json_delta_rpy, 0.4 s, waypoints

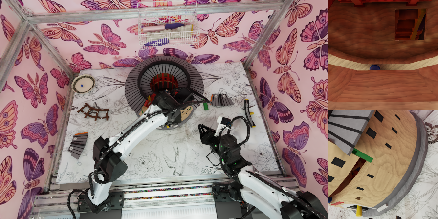R 287 -180 122, 86 38 -35, 3 -71 -70, 19. L 321 -20 163, 26 2 -97, 3 -100 -1, 28. Camera 25 7 869, 44 -2 -90, -6 -100 -1

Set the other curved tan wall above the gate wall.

{"right": {"position": {"x": -0.5, "y": -0.2, "z": -0.8}, "rotation": {"roll": 0.4, "pitch": -0.2, "yaw": 0.3}, "grip": 0.22}, "left": {"position": {"x": 1.9, "y": -2.1, "z": -10.0}, "rotation": {"roll": -0.8, "pitch": 0.2, "yaw": -0.2}, "grip": 0.00}}
